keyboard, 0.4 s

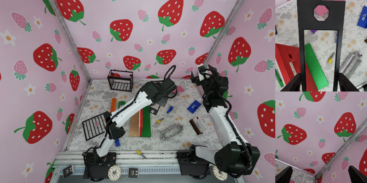R 393 455 540, -2 -10 100, 82 -57 -4, 92. L 136 587 409, 21 84 50, 88 5 -46, 60. Camera 878, 0 78 62, 100 0 0

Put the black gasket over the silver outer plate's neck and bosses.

L> d31 f27 s23 k1 e6 j3 x41
